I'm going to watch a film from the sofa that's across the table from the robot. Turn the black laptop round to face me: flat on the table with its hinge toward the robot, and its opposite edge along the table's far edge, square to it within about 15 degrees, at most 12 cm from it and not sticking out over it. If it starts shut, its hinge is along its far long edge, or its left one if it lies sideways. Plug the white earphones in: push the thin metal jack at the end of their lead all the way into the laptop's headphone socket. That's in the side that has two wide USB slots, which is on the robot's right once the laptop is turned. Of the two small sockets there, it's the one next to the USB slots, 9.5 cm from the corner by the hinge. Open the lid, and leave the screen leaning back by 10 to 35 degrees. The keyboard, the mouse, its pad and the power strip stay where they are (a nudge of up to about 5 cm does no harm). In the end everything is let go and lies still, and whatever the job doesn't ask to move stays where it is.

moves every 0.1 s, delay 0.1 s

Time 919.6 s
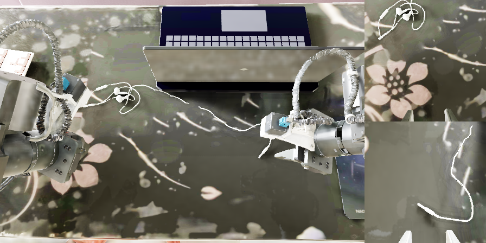C564 R539661316442579520514486598033 L450638307523586545590500455031

R489511507501489504500
R490508507501491504500
R491505504500493504500
R491506502499495504500
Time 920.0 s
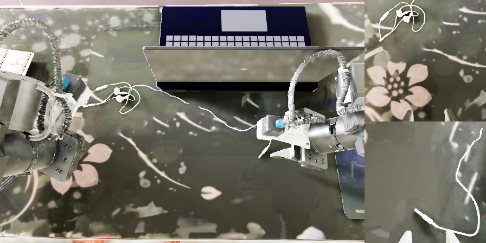C564 R538664318439578516507485599033 L450638308523586546590500455031

R491507501498496503500
R491510500496496503500
R491510500496496503500
R492507500497497503500
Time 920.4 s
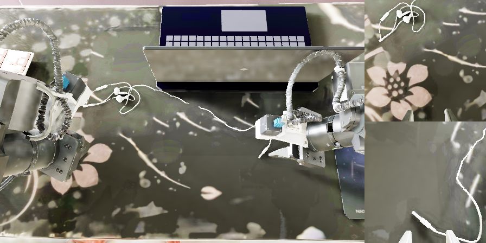C564 R537667319438578513505487599033 L450638308523586546590500455031

R492504498498497503500
R492502498498497503500
R493502498498497503500
R493502498498498503500
